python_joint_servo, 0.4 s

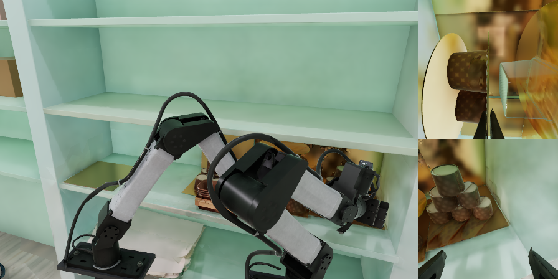R joints -42 46 10 12 -13 -6, 240 -393 119, 82 -42 -40, -45 -89 1, 92. L joints -60 128 68 57 -48 90, 381 -179 143, 98 -21 -3, -2 4 -100, 3. Camera -522 -154 553, 92 21 -34, 23 -97 0
right.servo_j([-0.734, 0.809, 0.171, 0.212, -0.232, -0.110])
right.gripper.move(0.092)
left.servo_j([-1.048, 2.238, 1.190, 0.992, -0.832, 1.573])
left.gripper.move(0.003)

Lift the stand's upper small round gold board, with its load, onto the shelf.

left.servo_j([-1.055, 2.190, 1.171, 0.999, -0.840, 1.574])
left.gripper.move(0.000)
